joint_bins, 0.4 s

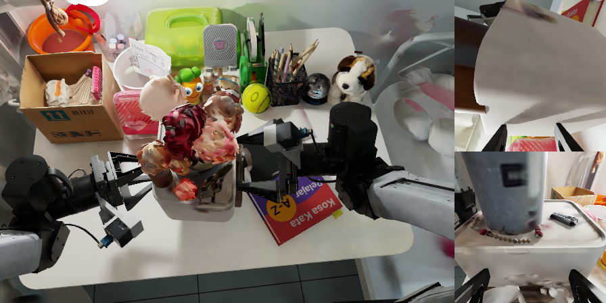R joints 21 94 34 37 -64 -19, 273 -40 155, 6 98 -17, 100 -6 -2, 87. L joints -8 88 15 59 62 87, 268 123 141, 34 -93 -11, -27 2 -96, 51. Camera 42 4 728, 40 -3 -91, -4 -100 1

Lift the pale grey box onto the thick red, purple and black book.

111 114 135 64 112 86 236 109 145 139 144 119 121 134
